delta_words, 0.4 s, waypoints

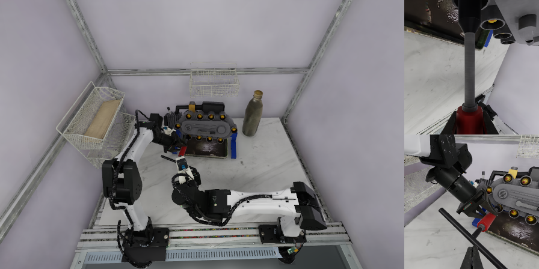R -84 581 316, -36 20 91, 93 -2 37, 0. L -94 685 485, 75 66 10, 61 -74 29, 24. Camera 881, 0 77 64, 100 0 0

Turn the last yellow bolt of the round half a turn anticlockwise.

R right 21 down 83 near 7 tipaway 0 L right 2 down 5 away 12 tipaway 0 close 24
